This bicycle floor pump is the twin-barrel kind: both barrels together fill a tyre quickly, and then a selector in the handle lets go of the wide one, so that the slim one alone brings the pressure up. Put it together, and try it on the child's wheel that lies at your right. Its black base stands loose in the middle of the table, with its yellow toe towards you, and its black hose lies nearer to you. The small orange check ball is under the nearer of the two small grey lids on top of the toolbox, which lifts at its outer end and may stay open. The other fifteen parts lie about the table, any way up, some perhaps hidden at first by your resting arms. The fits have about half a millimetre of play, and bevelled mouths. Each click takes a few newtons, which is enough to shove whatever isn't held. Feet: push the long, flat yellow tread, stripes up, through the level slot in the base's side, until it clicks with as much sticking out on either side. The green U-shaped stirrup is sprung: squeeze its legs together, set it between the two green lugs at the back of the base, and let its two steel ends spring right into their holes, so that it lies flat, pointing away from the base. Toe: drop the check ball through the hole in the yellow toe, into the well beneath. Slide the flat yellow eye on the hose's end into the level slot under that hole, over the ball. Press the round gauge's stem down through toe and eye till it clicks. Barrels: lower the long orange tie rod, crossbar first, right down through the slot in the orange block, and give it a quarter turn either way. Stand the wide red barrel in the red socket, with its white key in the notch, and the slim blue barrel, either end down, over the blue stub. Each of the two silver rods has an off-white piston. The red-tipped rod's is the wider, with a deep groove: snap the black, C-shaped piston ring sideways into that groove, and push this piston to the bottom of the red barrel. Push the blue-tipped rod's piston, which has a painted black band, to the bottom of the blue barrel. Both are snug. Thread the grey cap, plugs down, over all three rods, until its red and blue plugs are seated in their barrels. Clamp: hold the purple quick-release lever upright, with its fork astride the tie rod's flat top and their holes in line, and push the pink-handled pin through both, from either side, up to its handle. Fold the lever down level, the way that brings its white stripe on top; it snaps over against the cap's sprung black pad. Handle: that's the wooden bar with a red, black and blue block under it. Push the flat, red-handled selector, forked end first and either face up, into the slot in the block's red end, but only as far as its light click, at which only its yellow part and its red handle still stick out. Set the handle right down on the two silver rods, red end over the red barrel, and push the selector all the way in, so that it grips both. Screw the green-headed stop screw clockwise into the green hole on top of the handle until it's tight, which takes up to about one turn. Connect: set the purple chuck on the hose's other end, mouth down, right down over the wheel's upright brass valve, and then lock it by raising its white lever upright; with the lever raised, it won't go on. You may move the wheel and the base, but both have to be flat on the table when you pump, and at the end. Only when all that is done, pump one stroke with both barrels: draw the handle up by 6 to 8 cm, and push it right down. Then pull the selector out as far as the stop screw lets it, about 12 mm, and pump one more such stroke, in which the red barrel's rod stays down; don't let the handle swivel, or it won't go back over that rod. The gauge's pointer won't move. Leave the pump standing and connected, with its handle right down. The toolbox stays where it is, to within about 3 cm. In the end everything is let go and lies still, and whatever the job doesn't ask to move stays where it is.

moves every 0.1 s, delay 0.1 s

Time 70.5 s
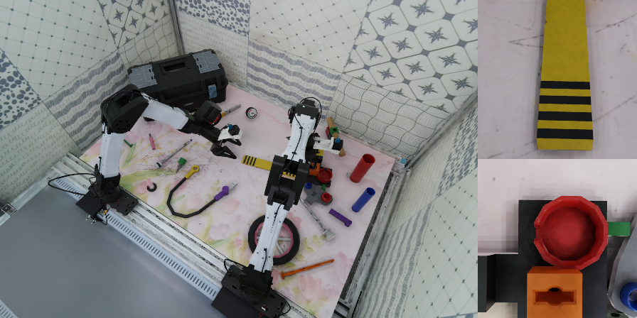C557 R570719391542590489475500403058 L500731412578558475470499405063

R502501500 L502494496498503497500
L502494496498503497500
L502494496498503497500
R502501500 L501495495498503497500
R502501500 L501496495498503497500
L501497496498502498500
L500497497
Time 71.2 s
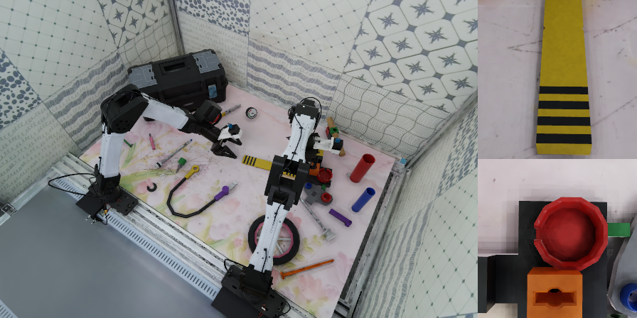C557 R570719391542590489475500403058 L500730412578557474469499405063

L501497497
L500497497
L500497497
L500497497
L501497497
L500497497
L500498498
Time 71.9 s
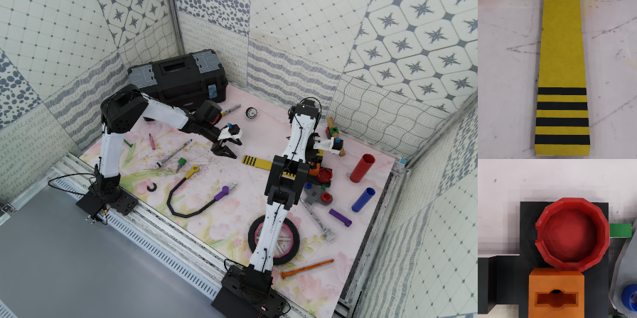C557 R571719392542590489475500403058 L501730411578557473468499405063

L500498498
L500498499
L500498499
L500498499
R502509498501500504500 L507506495
R504516498502500507500 L513513492
R504517497502500508500 L513514492
R503518498503500509500 L514513492
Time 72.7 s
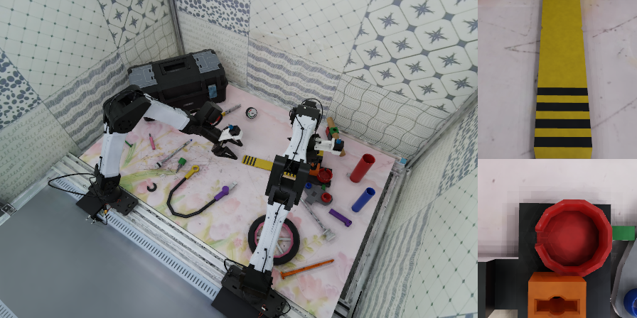C557 R572722391540591489474499403058 L502734410578557472467498406063

R500516500503499509500 L515508494
R498516501503499509500 L515506497501499498500
R496513502503499508500 L513506498
R496513501503499507500 L511506499
R497515500502499506500 L510505499
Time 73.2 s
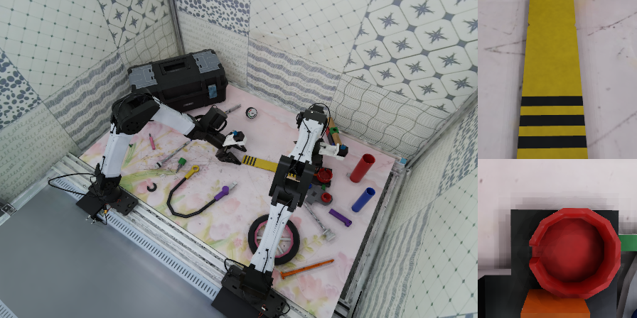C557 R574726390534594491474500403058 L505737408578556471466498406063

R497514500501499505500 L510504499
R498511501502500504500 L509505498
R498511501502500503500 L510506498
R497512500501500503500 L509505499
R497510499501500503500 L507503499
